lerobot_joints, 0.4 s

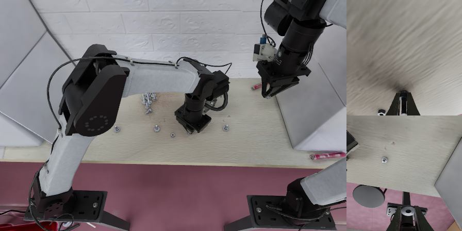R joints 13 92 90 -89 0 0, 262 -249 193, -2 -1 -100, 23 -97 0, 19. L joints -55 131 103 -64 0 -14, 244 -46 18, -2 2 -100, -67 -75 0, 11. Camera -83 -5 556, 59 3 -81, 3 -100 -2
{"right_j1.pos": 13.0, "right_j2.pos": 91.6, "right_j3.pos": 89.9, "right_j4.pos": -89.4, "right_j5.pos": 0.2, "right_j6.pos": -0.4, "right_grip.pos": 20, "left_j1.pos": -55.3, "left_j2.pos": 130.5, "left_j3.pos": 103.4, "left_j4.pos": -64.1, "left_j5.pos": 0.2, "left_j6.pos": -13.7, "left_grip.pos": 12}

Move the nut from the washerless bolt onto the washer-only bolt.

{"right_j1.pos": 13.0, "right_j2.pos": 91.6, "right_j3.pos": 89.9, "right_j4.pos": -89.4, "right_j5.pos": 0.2, "right_j6.pos": -0.4, "right_grip.pos": 15, "left_j1.pos": -55.0, "left_j2.pos": 124.4, "left_j3.pos": 106.3, "left_j4.pos": -69.2, "left_j5.pos": -0.3, "left_j6.pos": -12.8, "left_grip.pos": 7}
